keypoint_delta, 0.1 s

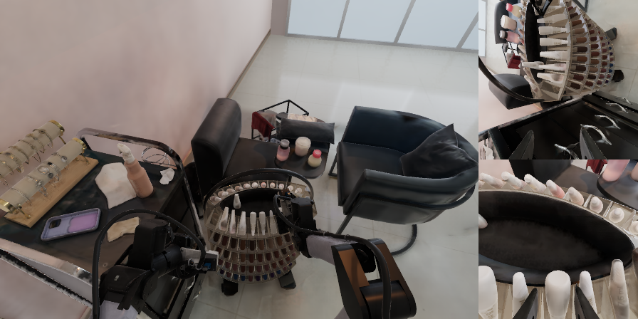R 145 778 476, -22 62 75, 96 -2 29, 32. L -132 641 294, 43 68 59, -5 67 -74, 42. Camera 1111, -1 71 70, 100 2 0

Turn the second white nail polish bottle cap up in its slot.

R495501511505500501496500498 L500500500500503497500497503
